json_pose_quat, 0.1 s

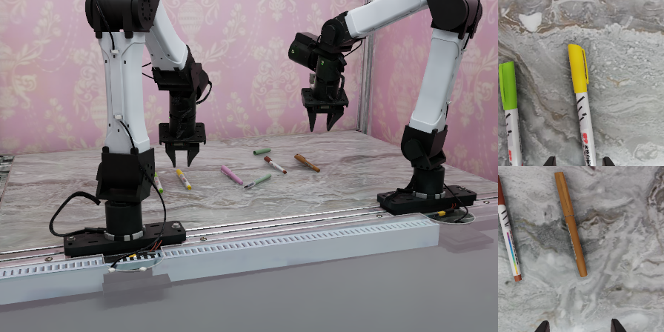R 281 -195 122, 42 -9 -90, -22 -97 0, 36. L 311 141 55, 44 -4 -90, -16 -99 -3, 27. Camera -898 383 376, 91 -31 -26, -32 -95 0
{"right": {"position": [0.281, -0.195, 0.122], "rotation": [0.023, 0.969, -0.110, 0.221], "gripper": 0.036}, "left": {"position": [0.311, 0.141, 0.055], "rotation": [0.004, 0.971, -0.079, 0.227], "gripper": 0.027}}

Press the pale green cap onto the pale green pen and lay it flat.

{"right": {"position": [0.270, -0.162, 0.122], "rotation": [0.052, 0.954, -0.212, 0.203]}, "left": {"position": [0.328, 0.131, 0.077], "rotation": [0.038, 0.952, -0.161, 0.257], "gripper": 0.028}}
